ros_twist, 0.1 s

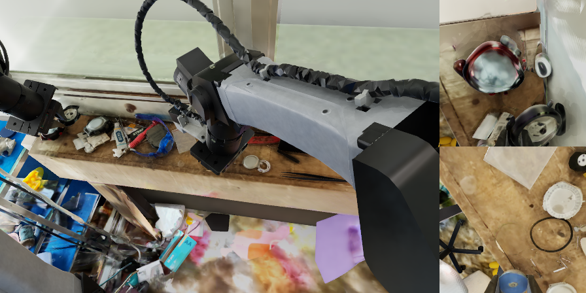R 302 108 34, 2 16 -99, 87 -49 -7, 24. L 344 462 57, 28 3 -96, 95 -12 28, 13. Camera 64 22 536, 47 16 -87, 17 -98 -9

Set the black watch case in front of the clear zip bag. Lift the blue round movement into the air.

right_twist: {linear: {x: 0.001, y: -0.021, z: 0.055}, angular: {x: 0.45, y: 0.05, z: -0.11}}
right_gripper: {position: 0.019}
left_twist: {linear: {x: -0.039, y: -0.123, z: 0.045}, angular: {x: 0.01, y: 0.06, z: -0.08}}
left_gripper: {position: 0.007}
